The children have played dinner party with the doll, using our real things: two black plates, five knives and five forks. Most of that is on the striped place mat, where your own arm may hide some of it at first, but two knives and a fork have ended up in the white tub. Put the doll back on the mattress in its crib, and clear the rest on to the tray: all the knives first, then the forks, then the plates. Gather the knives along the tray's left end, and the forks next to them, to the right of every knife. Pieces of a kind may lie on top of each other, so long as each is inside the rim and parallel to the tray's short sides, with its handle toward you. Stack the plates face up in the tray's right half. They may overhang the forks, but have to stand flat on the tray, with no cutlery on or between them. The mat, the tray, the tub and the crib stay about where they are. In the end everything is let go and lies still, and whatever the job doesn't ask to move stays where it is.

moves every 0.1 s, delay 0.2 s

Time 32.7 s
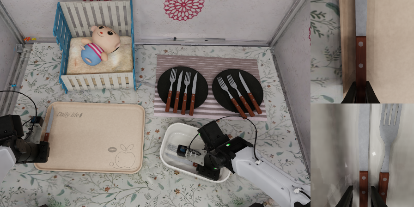C563 R544710297484599505533501595029 L406710309499597525600502496014

R497502504 L502501499
R497499504
R497499504
R497499504
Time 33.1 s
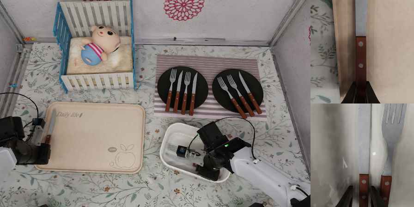C563 R544712297484599504533501595029 L407711308501597524600501494014

R498500503
R498500502
hold
hold
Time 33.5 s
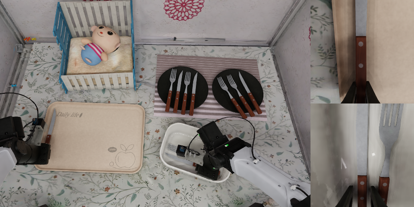C563 R543712297484598506533500595029 L407711308501597524600500494014

hold
hold
hold
R500500499500500500471 L500500500500499501514
R500500499500500500471 L500500500500499500508
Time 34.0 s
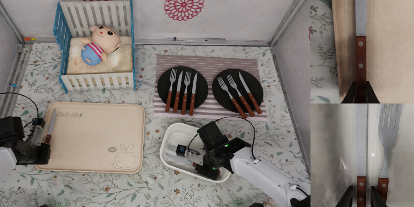C563 R543712298483598506533500595029 L407711308501597524600500494014

R500500499500500500488 L500500500500500500506
R500500500500500500488
R500500500500500500488
hold
